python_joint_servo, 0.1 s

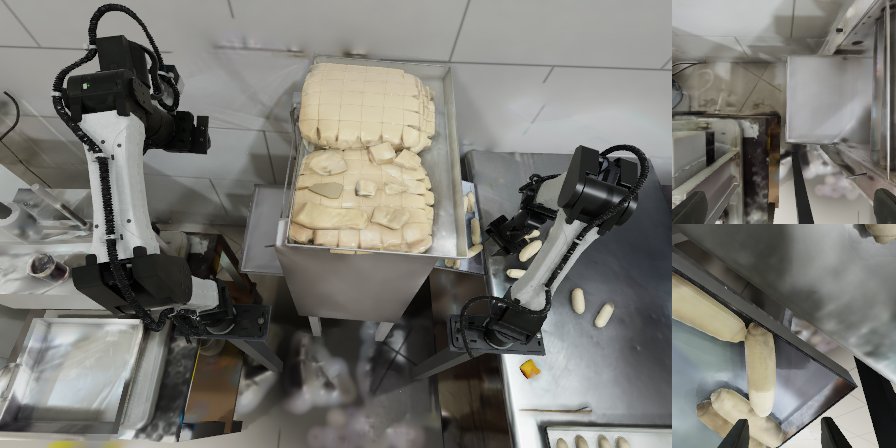R joints -21 125 54 -27 -12 29, 269 -378 76, -4 24 -97, -79 -61 -11, 40. L joints 14 77 97 -84 5 12, 273 363 487, 45 2 -89, 1 -100 -2, 94. Camera -183 43 1047, 46 2 -89, 5 -100 0
right.servo_j([-0.374, 2.174, 0.937, -0.470, -0.210, 0.513])
right.gripper.move(0.040)
left.servo_j([0.243, 1.345, 1.695, -1.461, 0.090, 0.213])
left.gripper.move(0.094)

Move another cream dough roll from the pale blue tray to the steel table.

right.servo_j([-0.346, 2.141, 0.901, -0.421, -0.259, 0.584])
right.gripper.move(0.041)
